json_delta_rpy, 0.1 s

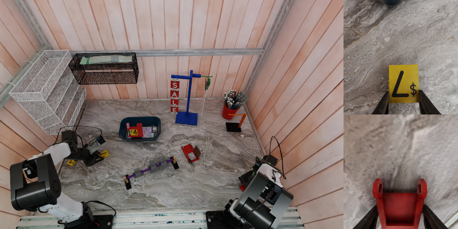R 128 -429 14, 2 -4 -100, -92 -39 0, 61. L 307 322 48, 32 -39 -87, -76 -65 1, 39. Camera -114 -51 893, 64 -2 -77, -3 -100 0

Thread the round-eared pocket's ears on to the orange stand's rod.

{"right": {"grip": 0.48}, "left": {"grip": 0.37}}
